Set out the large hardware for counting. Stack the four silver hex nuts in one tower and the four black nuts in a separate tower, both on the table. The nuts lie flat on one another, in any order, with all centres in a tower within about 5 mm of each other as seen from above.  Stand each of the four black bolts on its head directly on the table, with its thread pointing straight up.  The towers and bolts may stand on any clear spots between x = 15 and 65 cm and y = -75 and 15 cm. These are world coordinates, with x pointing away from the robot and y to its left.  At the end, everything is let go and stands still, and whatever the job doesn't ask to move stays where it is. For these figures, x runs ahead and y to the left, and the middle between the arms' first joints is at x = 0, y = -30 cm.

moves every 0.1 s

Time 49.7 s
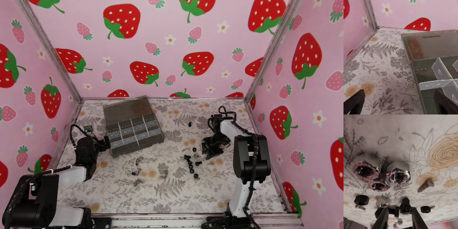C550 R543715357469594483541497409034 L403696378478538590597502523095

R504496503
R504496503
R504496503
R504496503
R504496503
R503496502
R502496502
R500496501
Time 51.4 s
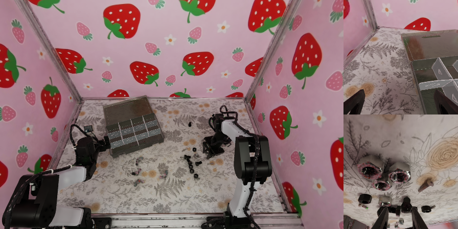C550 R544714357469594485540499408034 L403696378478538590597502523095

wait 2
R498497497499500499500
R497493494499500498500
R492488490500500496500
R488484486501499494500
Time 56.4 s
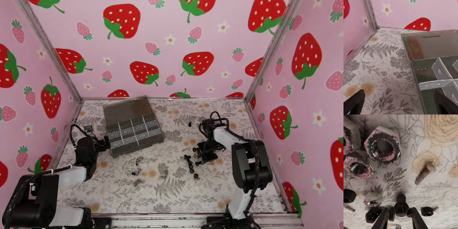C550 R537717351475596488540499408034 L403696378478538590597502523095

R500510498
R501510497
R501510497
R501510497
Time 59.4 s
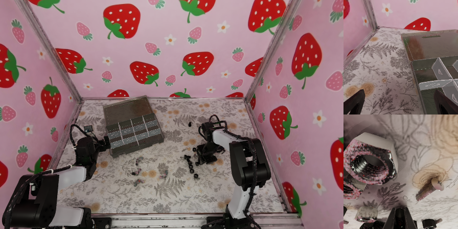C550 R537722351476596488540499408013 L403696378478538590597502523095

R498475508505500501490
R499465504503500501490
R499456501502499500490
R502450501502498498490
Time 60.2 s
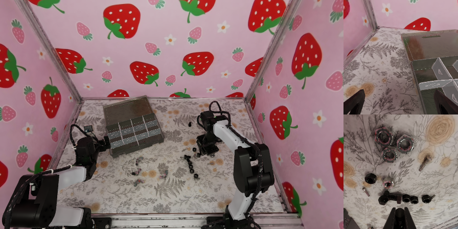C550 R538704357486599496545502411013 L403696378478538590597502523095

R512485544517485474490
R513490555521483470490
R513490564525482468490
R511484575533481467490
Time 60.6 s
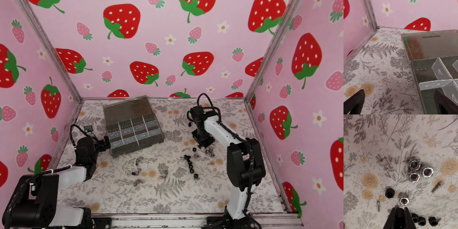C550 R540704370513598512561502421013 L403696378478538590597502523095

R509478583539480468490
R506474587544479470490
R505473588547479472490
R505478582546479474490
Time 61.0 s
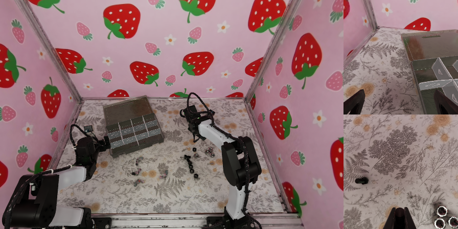C550 R541703391530581550579508439013 L403696378478538590597502523095

R503475581548479476490
R502477575546479479490
R503478570545479481490
R506482561541481483490
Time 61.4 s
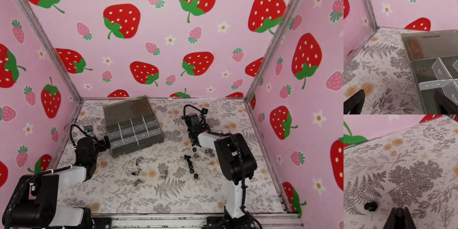C550 R542709406529557577592505461013 L403696378478538590597502523095

R508486554537482484490
R504488543530484488490
R501487533524487491490
R498480523518491495490
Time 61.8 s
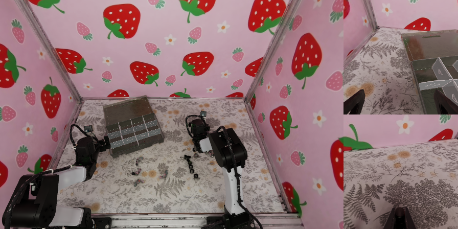C550 R546716415525541588596498474013 L403696378478538590597502523095

R498483515512494497490
R498485510509496500490
R499488509509498501490
R500492508508498502490
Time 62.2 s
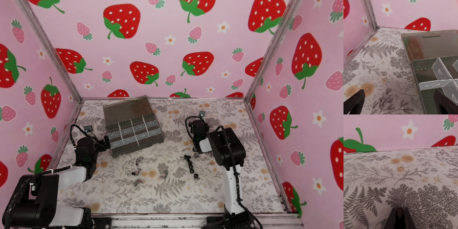C550 R545716417522536591597496477013 L403696378478538590597502523095

R501494507507499502490
R501495507507499502490
R501498506506499501490
R501500506505499501490
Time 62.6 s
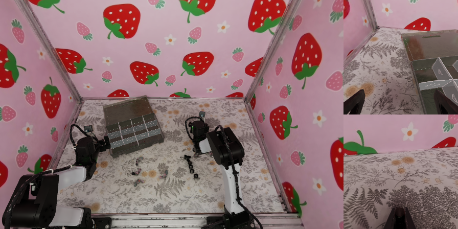C550 R545716418522533592597497477013 L403696378478538590597502523095

R502503505504499501490
R502505504503499501490
R502508503
R502508503
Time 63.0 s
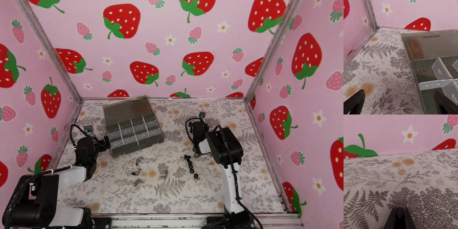C550 R544716418522530593597499477013 L403696378478538590597502523095

R502507502
R502508502
R502508502
R502508501
R502507502
R502508501
R502508501
R502508501
R502508501
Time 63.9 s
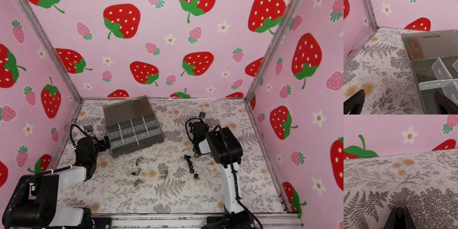C550 R544716419522529593597499477013 L403696378478538590597502523095

R502508501
R502507501
R502507501
R502507500
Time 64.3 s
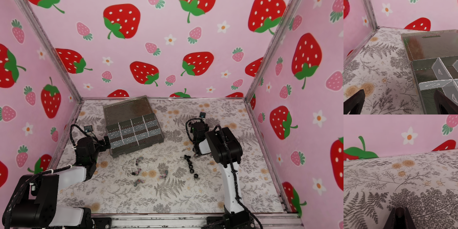C550 R545716419522528594597500478013 L403696378478538590597502523095

R502507500
R502507500497500499490
R501507500497500499490
R501507500497500499490
R501507500497500499490
R501507499497499499490
R501507499497499499490
R501507499497500499490
R501507499497500499490
R501507499
R501507499497500499490
R501504499497500499524
R501500499497500499524
R500488501500500500519
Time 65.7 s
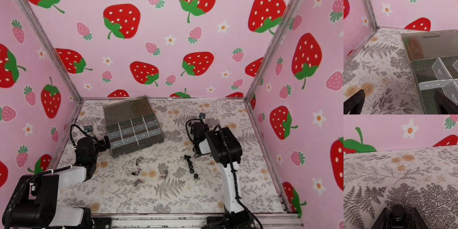C550 R545719418522532592598498478035 L403696378478538590597502523095

R499467505506499502500
R499463505507499502500
R499460504506500502500
R498452502505499502500
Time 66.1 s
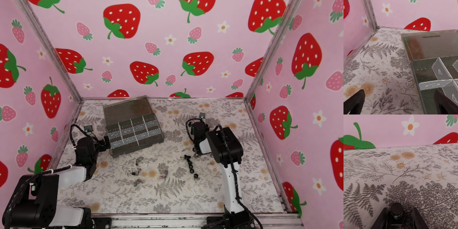C550 R545720418521535591598496479036 L403696378478538590597502523095

R497445501505499502500
R494448492498496503500
R491457483491494503500
R487472468481491505490
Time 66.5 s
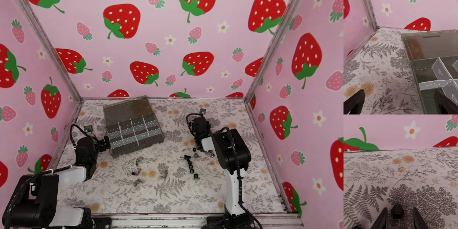C550 R544711415518543588598494483034 L403696378478538590597502523095

R484484458474489506490
R482491445466487507494
R480495436461486507500
R479491430458486506500
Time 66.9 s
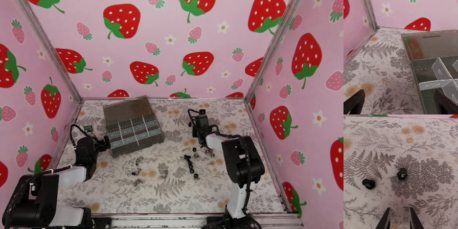C550 R541712398507573568600494496027 L403696378478538590597502523095

R477483428457485505500
R476479426456485503500
R476477423455483500500
R477478424455482496500
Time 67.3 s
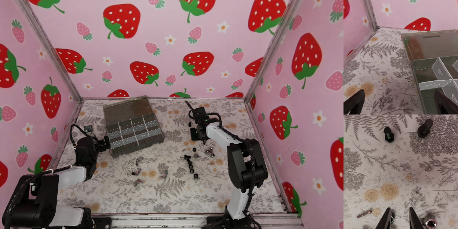C550 R535707380498595532599498512027 L403696378478538590597502523095

R479482425455482494500
R481491429457482491500
R484494432459483490500
R486496442466484490500
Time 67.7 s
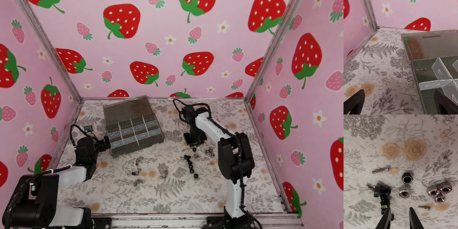C550 R528706363505600492595498530027 L403696378478538590597502523095

R486497453471486491500
R488502465479489493500
R489505475484491494500
R492506485491494497500
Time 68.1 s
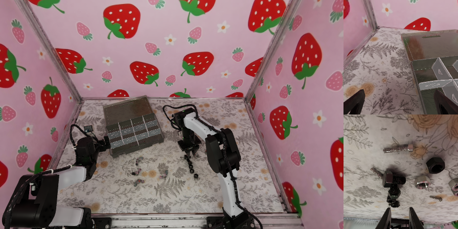C550 R525710354514595471592498540027 L403696378478538590597502523095

R494506493496497499500
R496503497
R496503498
R497502497
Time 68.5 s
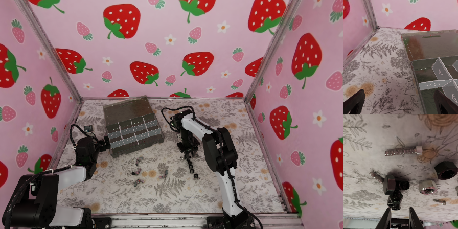C550 R524714352517593467591498541027 L403696378478538590597502523095

R497502497
R497499497
R496498498
R496497498
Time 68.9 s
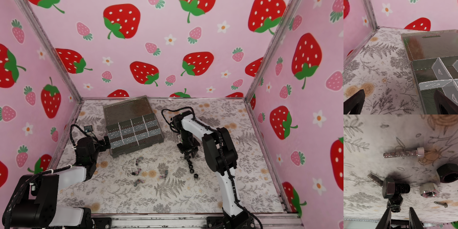C550 R524715352517593467591498541027 L403696378478538590597502523095

R496496498
R497496497
R497496498
R497496498
R496496498
R496496498
R497496498
R497496498
R497496498
R496496497
R497496498
R497496498
R497496498
R497496498
R497496498
R497496498
R497496498
R497495498
R497495499
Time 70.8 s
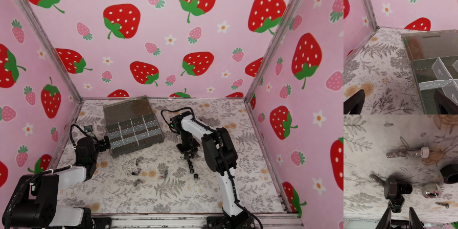C550 R524715351517593467591499542027 L403696378478538590597502523095

R498495500
R499495500
R500495501
R500495501
R498498500
R497501500501501501500
R496502500
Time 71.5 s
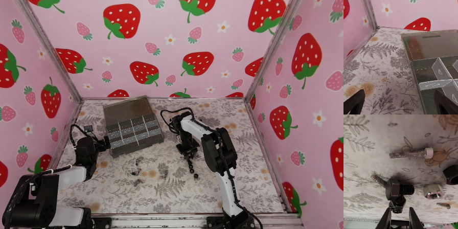C550 R523716351516593467591499542027 L403696378478538590597502523095

R497504500
R498506501
R499506500
R499507501
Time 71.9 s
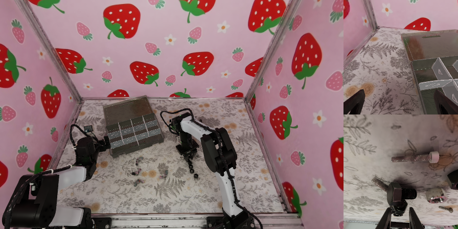C550 R523717351516593467591500542027 L403696378478538590597502523095

R499508501
R499507501
R499508501
R499508501
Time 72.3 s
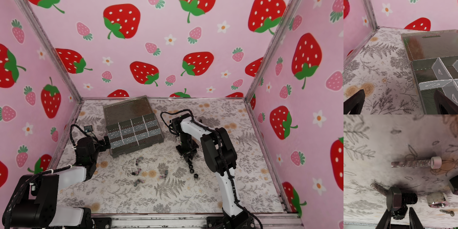C550 R523718351515594468591500542027 L403696378478538590597502523095

R500508500
R500508500
R500507500
R500507500
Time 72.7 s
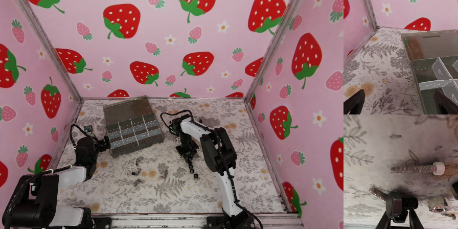C550 R523720351515594468591500542027 L403696378478538590597502523095

R500506500
R500505499
R500504500
R500503499
R500503499
R500503499
R500503499
R500503499
R500503499
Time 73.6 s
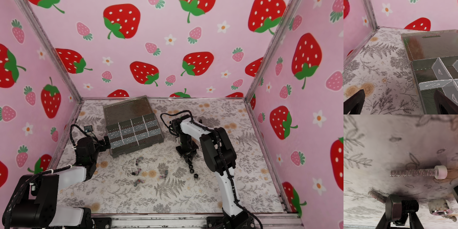C550 R523721351515594468591500542027 L403696378478538590597502523095

R500502500
hold
hold
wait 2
R500500500500501500490
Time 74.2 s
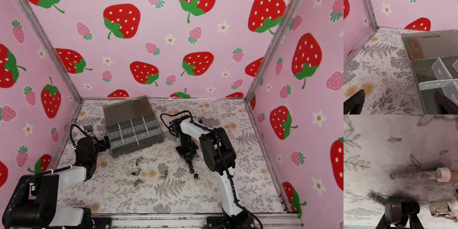C550 R523721351515593468591499542024 L403696378478538590597502523095

R500500500500501500490
R500500500500501500494
hold
hold
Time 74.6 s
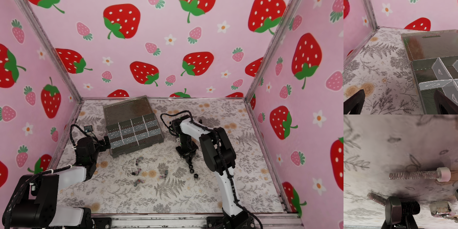C550 R522721351515593468591499541017 L403696378478538590597502523095

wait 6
R500500501500500500494
R500500501500500500494
hold
hold
hold
R500500501500500500494
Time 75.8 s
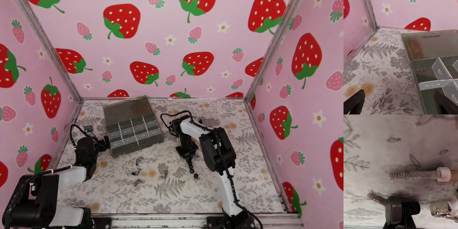C550 R522721351515593467591499541014 L403696378478538590597502523095

R500500501500500500494
R500500501500500500494
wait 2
R497492505503500501490
R495484509506500503490
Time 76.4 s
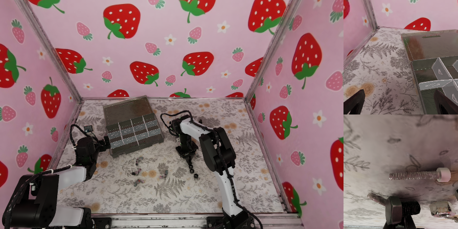C550 R522721351515593468591499541013 L403696378478538590597502523095

R498480508506500503490
R501477504504500502490
R503465500
R503452498502499501490
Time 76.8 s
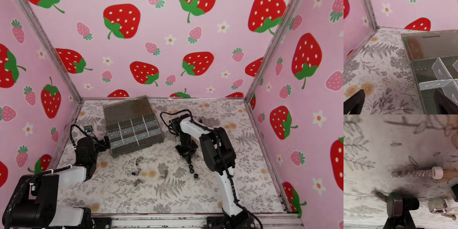C550 R522719352515594468591500541013 L403696378478538590597502523095

R502443502505500502490
R501440506508501503490
R498447517516502507490
R495456527523504510490
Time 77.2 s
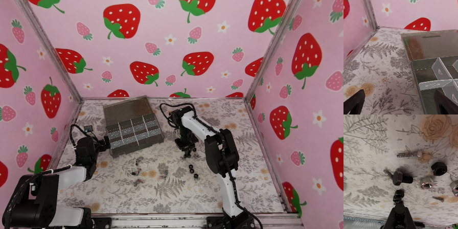C550 R520707356511596476591500541013 L403696378478538590597502523095

R492465541532507513490
R488472554539509515490
R487475563545511516490
R486474571551512516490
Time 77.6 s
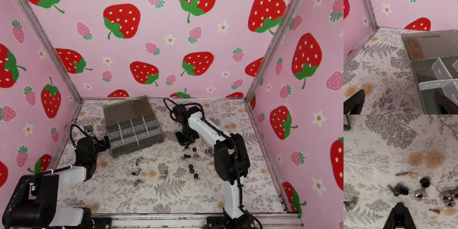C550 R517703367498600504594501534013 L403696378478538590597502523095

R486469577556514517490
R485462582560516517490
R484460583561517517490
R485460582562517517490
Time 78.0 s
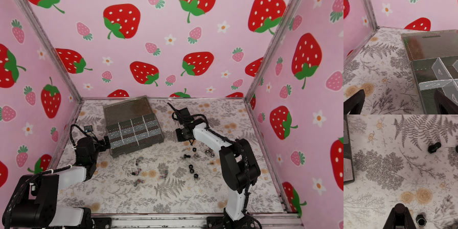C550 R515705384491588546598499522013 L403696378478538590597502523095

R486466574559516515490
R486468567557515514490
R486477560551514512490
R490488550544512509490
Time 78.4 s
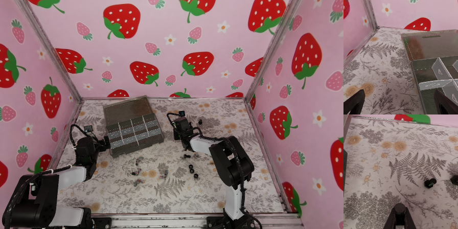C550 R512711399493563577599498511013 L403696378478538590597502523095

R494493537535510506490
R496491528529508505490
R497483520522505504490
R499484512515503502490
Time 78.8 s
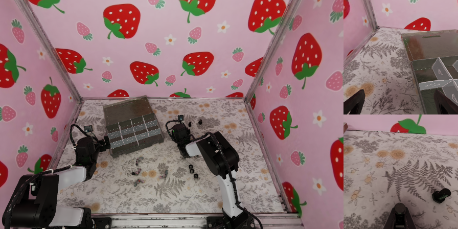C550 R511718406496549587600498506013 L403696378478538590597502523095

R501487506510502501490
R501490504508502501490
R501492503508502501490
R502495502507502501490
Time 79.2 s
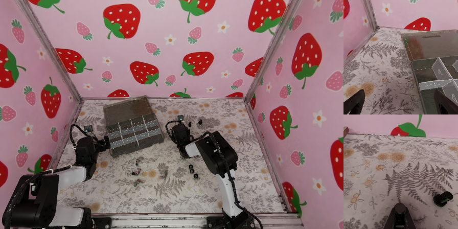C550 R511718407496546589600499505013 L403696378478538590597502523095

R502497501506502501490
R502500500505502500490
R502502499504502500490
R503504499503502499490
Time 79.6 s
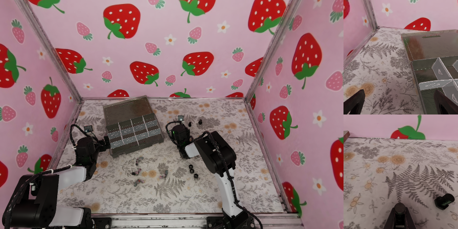C550 R511718408496543590600500505013 L403696378478538590597502523095

R503507498502501499490
R503510497
R503509496
R503509495
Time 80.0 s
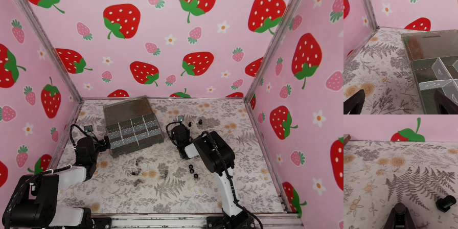C550 R510718409495541591600501504013 L403696378478538590597502523095

R504509494
R504509494499501497490
R504509494499501497490
R504509494499501497490
R504509494499501497490
R504509494499501497490
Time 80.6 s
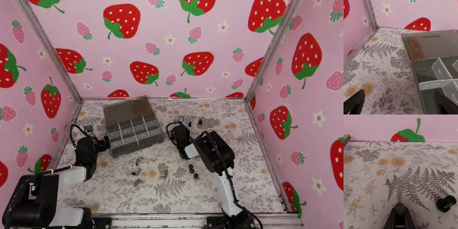C550 R510718409496540592600501504013 L403696378478538590597502523095

R504509494499501497490
R504509494498501497490
R504509494498501497490
R504509494498501497490
R504509494498501497490
R504509494498501497490
R504509494498501497490
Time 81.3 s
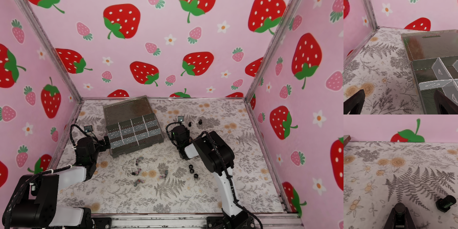C550 R510718409496540592600501504013 L403696378478538590597502523095

R504509494498501497490
R504509495498500497490
R503509496497500498490
R503509496497500498490
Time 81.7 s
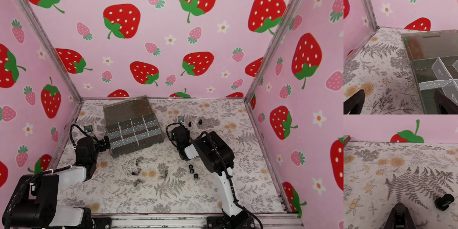C550 R511718408496539592600500504013 L403696378478538590597502523095

R503508497497500498490
R503509497497500498490
R502508497497500498490
R502509497497500498490
R502508497497500498490
R502508497497500498490
R502504497497500498524
R502500497497500499524
R500486501500500501519
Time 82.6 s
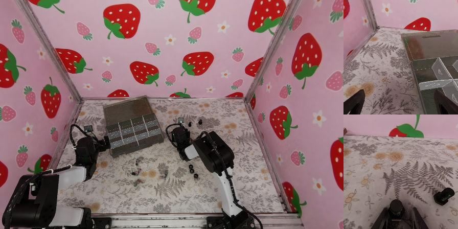C550 R511720407498542591600498504036 L403696378478538590597502523095

R496465508506500504500
R495459509507500504500
R495457508506500504500
R497451505504502503500
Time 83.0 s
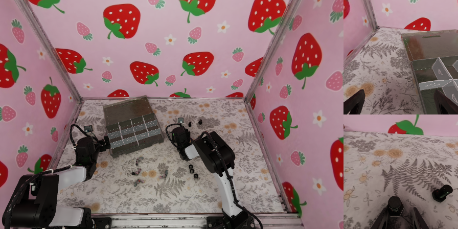C550 R512721406498545589600497504036 L403696378478538590597502523095

R499445503502504503500
R504446495497510501500
R508449490493516500500
R511457481488522501496
